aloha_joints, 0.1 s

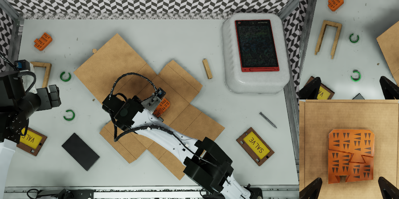R joints 54 133 110 -70 26 97, 314 1 34, 31 -30 -90, -68 -73 1, 90. L joints 5 78 68 -46 -4 -2, 351 343 184, 53 10 -84, 15 -99 -3, 91. Camera 155 7 851, 25 -1 -97, -1 -100 1
[0.080, 1.368, 1.192, -0.801, -0.076, -0.042, 1.00, 0.941, 2.324, 1.913, -1.217, 0.450, 1.698, 0.98]

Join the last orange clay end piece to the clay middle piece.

[0.055, 1.505, 1.282, -0.729, -0.180, -0.140, 1.00, 0.975, 2.309, 2.016, -1.348, 0.448, 1.741, 0.99]
